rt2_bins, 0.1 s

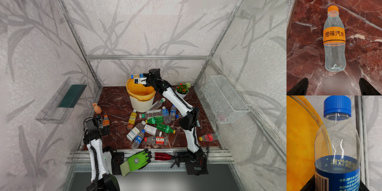R 517 53 349, 82 45 -34, 40 -4 91, 46. L 179 372 105, 51 11 -85, 21 -98 0, 76. Camera -122 68 888, 64 -1 -77, -1 -100 1

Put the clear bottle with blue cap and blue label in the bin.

0 128 128 128 128 128 128 144 128 128 128 128 128 128 47
